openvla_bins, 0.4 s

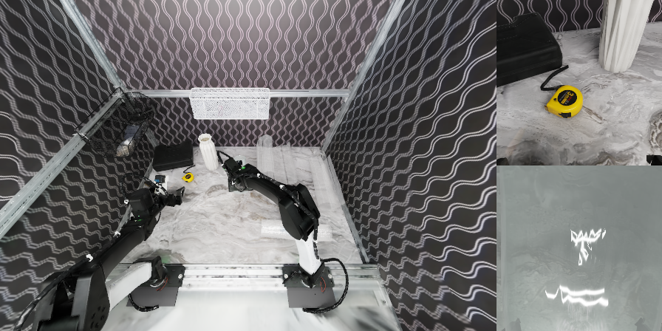R -40 108 828, -5 27 96, 99 -7 7, 74. L -358 108 765, 16 -46 87, 99 13 -11, 94. Camera 800, 0 -63 -78

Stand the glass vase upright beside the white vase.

122 118 144 181 113 113 89 163 146 120 123 148 159 239
